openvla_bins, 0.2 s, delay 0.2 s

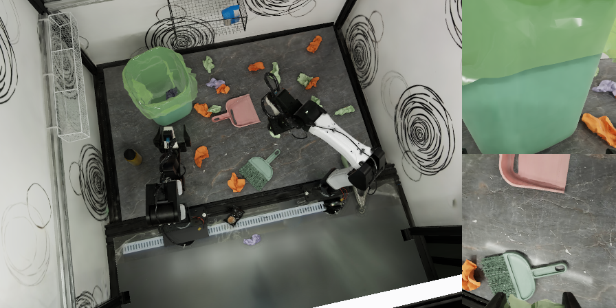R 163 -107 1207, -29 7 96, 88 -37 29, 39. L -232 -98 1283, -8 -92 38, 100 -8 2, 92. Camera 1350, 1 -25 -97

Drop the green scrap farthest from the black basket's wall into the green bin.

94 104 110 153 106 123 0 128 128 128 128 128 128 255
